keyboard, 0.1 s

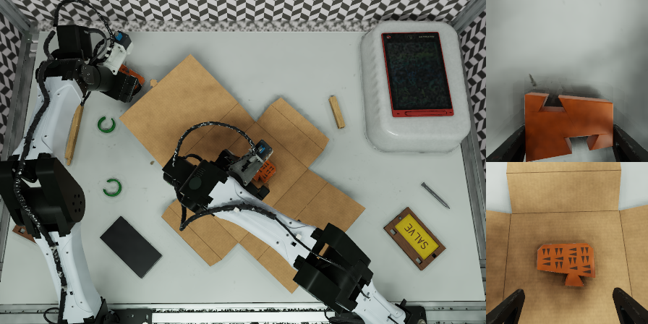R 23 795 176, 44 79 42, 71 -1 -71, 87. L -297 829 424, 21 89 39, 88 -1 -47, 76. Camera 851, 1 97 25, 100 -1 0

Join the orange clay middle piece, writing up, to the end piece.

R> d2 r4 s2 k2 e1 j2 x1 L> r15 i1 j1 x15
